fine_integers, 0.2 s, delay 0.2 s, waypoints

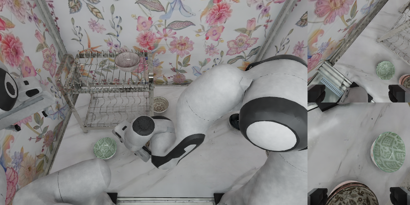R 225 165 136, 19 28 -94, 56 76 34, 76. L 201 470 386, 0 0 -100, 64 -77 0, 78. Camera -129 54 880, 64 0 -77, 0 -100 0
22538,16541,13624,9310,28572,5076,7572,20072,46958,38598,29518,10689,32,7800

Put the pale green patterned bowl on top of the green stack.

22377,21473,12589,8902,28707,5004,7773,20068,46959,38594,29489,10756,15,7800
